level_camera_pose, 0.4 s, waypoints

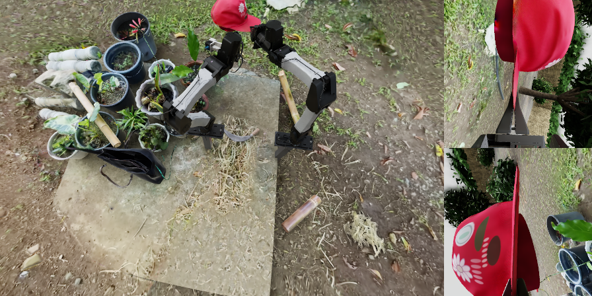R 150 775 823, -42 26 87, -4 95 -31, 3. L 66 728 712, 24 32 92, 1 -94 33, 51. Camera 1578, 1 96 28, 100 -1 0
R537694456458526587496595469003 L516682428524532592501406533051

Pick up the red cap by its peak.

R537695456457528586497595468000 L516682428524532592502405533050
